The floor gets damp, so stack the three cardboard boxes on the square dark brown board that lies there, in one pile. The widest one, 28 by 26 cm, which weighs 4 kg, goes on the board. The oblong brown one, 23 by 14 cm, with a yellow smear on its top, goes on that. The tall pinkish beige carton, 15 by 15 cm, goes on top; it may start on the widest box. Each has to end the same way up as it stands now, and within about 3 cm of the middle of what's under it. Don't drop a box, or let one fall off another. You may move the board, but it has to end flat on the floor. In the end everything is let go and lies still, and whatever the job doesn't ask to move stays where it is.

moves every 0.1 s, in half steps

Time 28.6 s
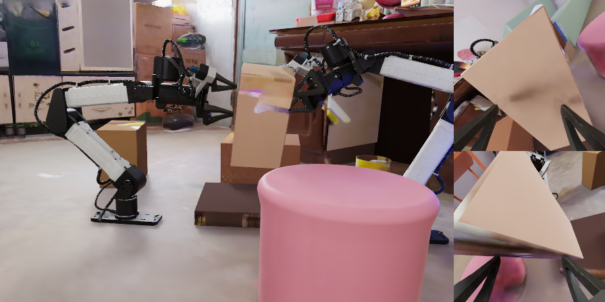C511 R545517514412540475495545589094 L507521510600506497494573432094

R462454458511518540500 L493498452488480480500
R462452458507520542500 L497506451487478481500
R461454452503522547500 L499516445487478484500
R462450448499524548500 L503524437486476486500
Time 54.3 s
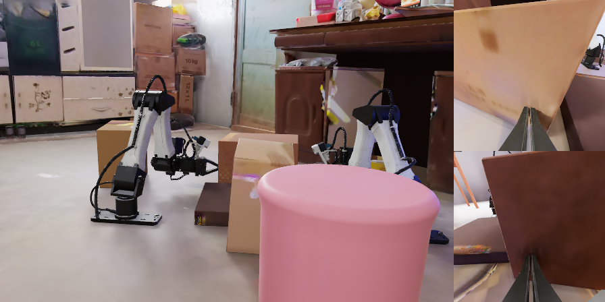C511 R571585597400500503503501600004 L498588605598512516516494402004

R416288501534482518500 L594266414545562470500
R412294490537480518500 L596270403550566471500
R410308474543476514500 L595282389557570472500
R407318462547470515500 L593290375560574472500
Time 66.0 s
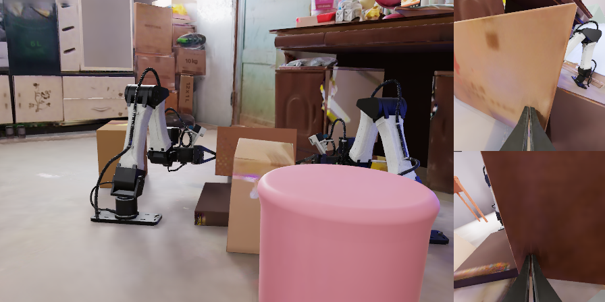C511 R568577593400500503503525597004 L495577602598508520521475405003

R419346428569470521500 L566384295561602480500
R419346428570470519500 L565386296559602482500
R419344428570470519500 L565386296559602482500
R421344429569470521500 L565386296559602482500
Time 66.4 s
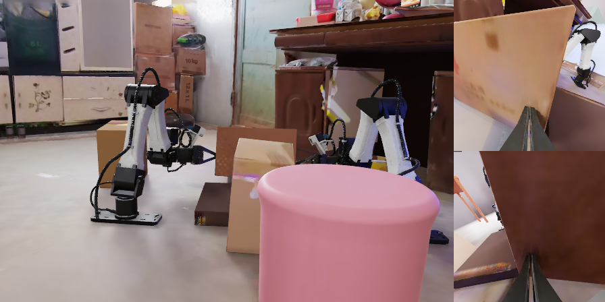C511 R568577592400500503503526597004 L495577601598507519521475405003

R421344429569470521500 L565386296559602482500
R419344428570470519500 L563388295559602482500
R419344428572470520500 L563388295559602482500
R419342428572470520500 L562388297559602482500
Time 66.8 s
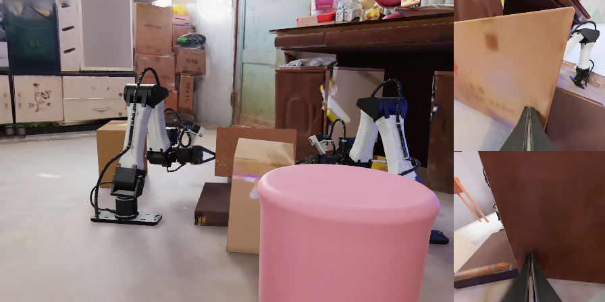C511 R567577591400501503503526596004 L495576600598508519520475405002

R420342431572470520500 L561390298558600480500
R420342431572470520500 L561390298558600480500
R421342429570470522500 L559390297558602480500
R420344431570470522500 L561392298559602482500
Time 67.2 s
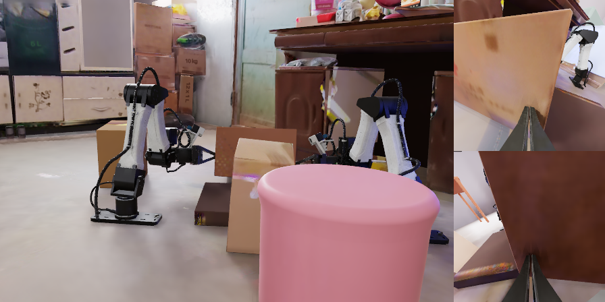C511 R567577590400501502502526596004 L494576599598506519520474406002

R420344431570470522500 L559394300559600482500
R420344431572470520500 L561394301561600483500
R421344432572472520500 L560394303561600483500
R421344432572472520500 L561396304560600484500
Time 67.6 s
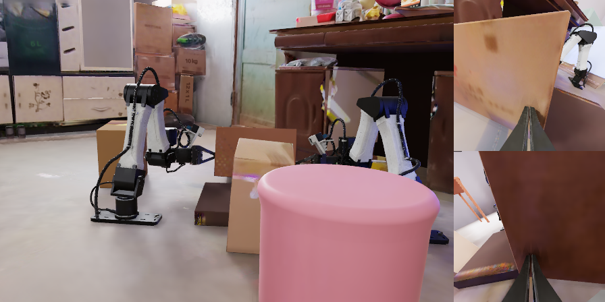C511 R567577590400501502502527596004 L494576598598506519520474405002

R421344432572472520500 L561396304560600484500
R423346433572470520500 L561396304560600484500
R421346435572470520500 L561396307560600484500
R421346435572470520500 L561398307560600484500
R421346435572470520500 L561398307560600484500
R421350432572468520500 L560398305560598484500
R420354431572466520500 L558396304561598483500
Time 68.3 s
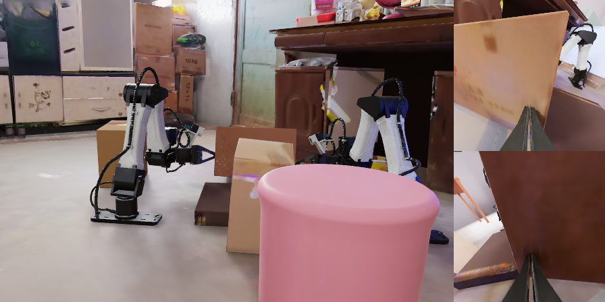C511 R567576590400501503503527596004 L494575598598506519520474405002

R419356428572464520500 L557396303562596484500
R418360427573464522500 L557396303562596484500
R418362427573462522500 L556396304562596484500
R416366425572462520500 L556396307562594484500
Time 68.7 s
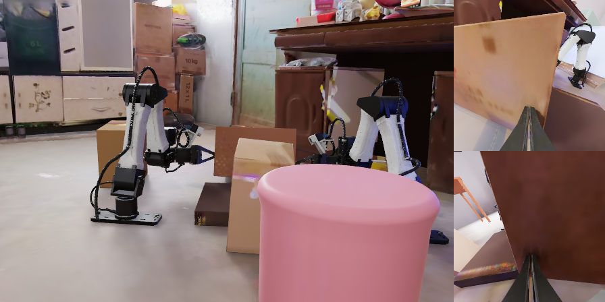C511 R567576589400500501501526596004 L494575596598505519520475405002

R418368424572462520500 L556398307562594484500
R416372423570460522500 L554398306562594484500
R416374423570460522500 L553396308562592484500
R417376421569460521500 L552396309561592486500
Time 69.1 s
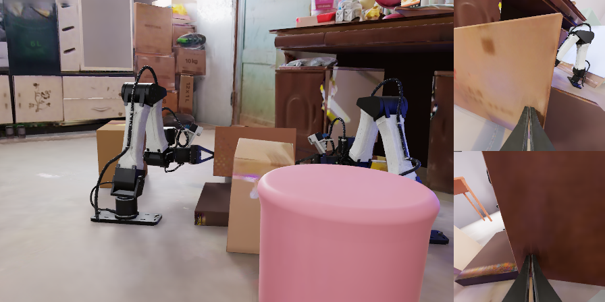C511 R566576588400500498498526597004 L493574595598505519520476405002

R417378421569462521500 L552398309558592486500
R419378422566464521500 L552400312556592486500
R420378424563466521500 L552400315554592485500
R422376425562466520500 L554400316554594485500
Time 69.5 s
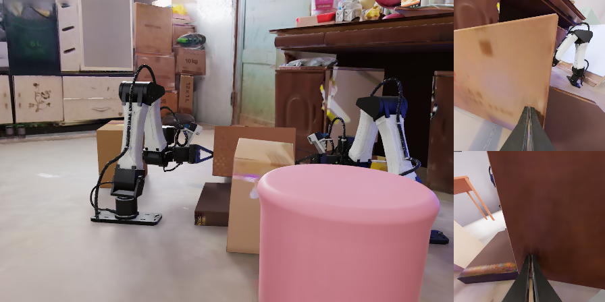C511 R566575587400499496496525597004 L493574592598506519520477405002

R422376425562468520500 L552400318551592485500
R423376423559468520500 L551400316551592485500
R423376421559468520500 L549400315551592485500
R424374422559468520500 L551400316551592485500
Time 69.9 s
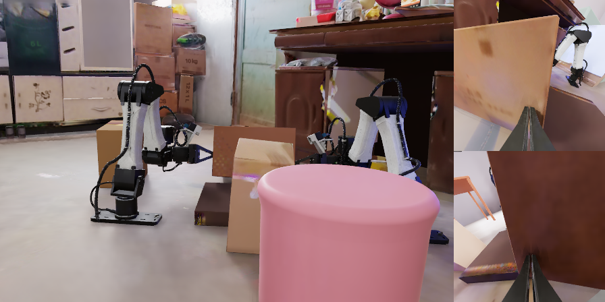C511 R565575585400499495495525597004 L492573591598507519520475405002

R424372422559468520500 L550398318551592485500
R426370423557470519500 L548398319551592482500
R427370422557470519500 L548398319551592482500
R427370422557470519500 L548398319554592482500
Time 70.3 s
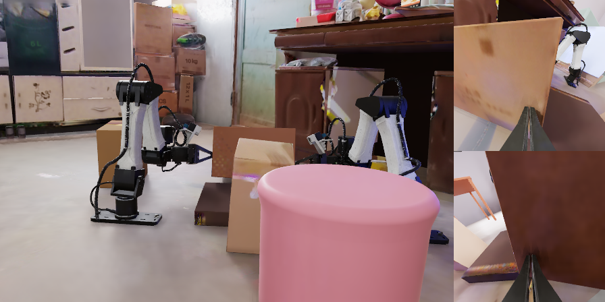C511 R565575584400499494494526596004 L492573589598507518519473406002

R427368422556470520500 L547396321555592483500
R427368422556470520500 L547396321557590482500
R429368420559470520500 L546396322557590482500
R429368420559470520500 L545398324557590482500
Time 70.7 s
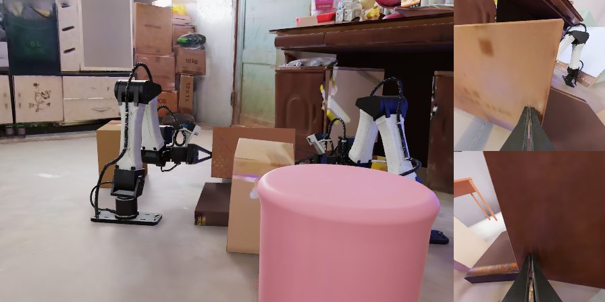C511 R565575583400499494493528596004 L491573587598507517519472406002

R430368421559470520500 L545396324557590482500
R432366423559470520500 L543396325558590480500
R432368423559470520500 L542398327555588481500
R432368423559470520500 L542400327555588481500
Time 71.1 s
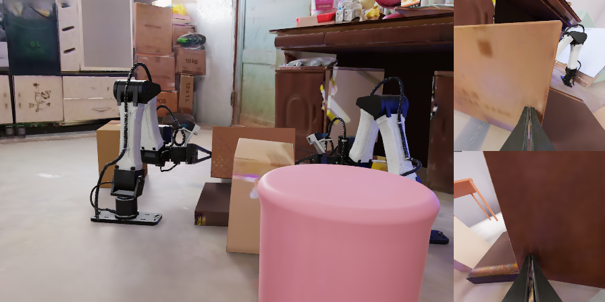C511 R564575581400499493493529596004 L491572585598507516517471406002

R432370425559470520500 L542400330557586482500
R432370428559472520500 L544400334558586483500
R432370431560472521500 L544400337558586483500
R434372432559472520500 L545404340558586483500
